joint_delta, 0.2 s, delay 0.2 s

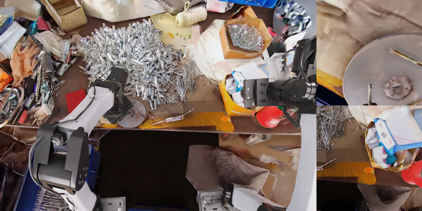R joints -14 77 99 -84 -5 -12, 278 -285 316, 47 -2 -88, -2 -100 2, 92. L joints -16 107 74 -52 2 -56, 336 135 45, 5 -3 -100, 62 -78 5, 3. Camera 34 10 841, 39 -2 -92, -7 -100 0

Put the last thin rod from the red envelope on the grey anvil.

L491505495515491477497
